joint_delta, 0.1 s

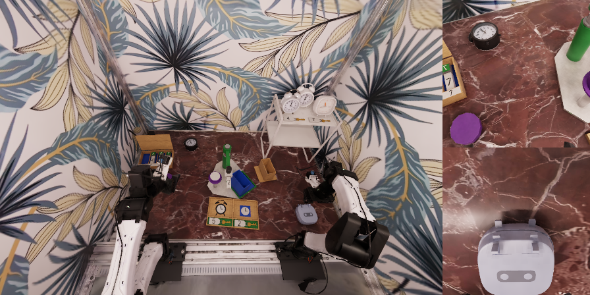R joints -24 76 57 -71 -1 -26, 191 -392 114, -1 0 -100, 3 -100 0, 61. L joints 3 43 49 -42 19 13, 259 263 250, 77 -28 -57, -35 -94 -1, 60. Camera -94 68 887, 62 -3 -79, -1 -100 3

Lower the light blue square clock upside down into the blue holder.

R507502443565503492501 L500500500500500500501
